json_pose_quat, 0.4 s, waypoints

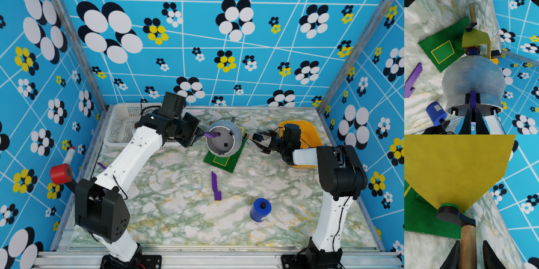R 505 -167 72, 63 68 -36, 71 -32 63, 28. L 383 71 250, 41 -62 -67, 54 -42 73, 7. Camera -126 86 876, 62 -2 -78, -1 -100 2
{"right": {"position": [0.505, -0.167, 0.072], "rotation": [0.022, -0.585, -0.583, -0.563], "gripper": 0.028}, "left": {"position": [0.383, 0.071, 0.250], "rotation": [0.402, 0.840, 0.356, 0.074], "gripper": 0.007}}

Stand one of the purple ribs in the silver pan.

{"right": {"rotation": [0.022, -0.585, -0.584, -0.563]}, "left": {"position": [0.387, 0.069, 0.253], "rotation": [0.402, 0.841, 0.356, 0.069], "gripper": 0.000}}
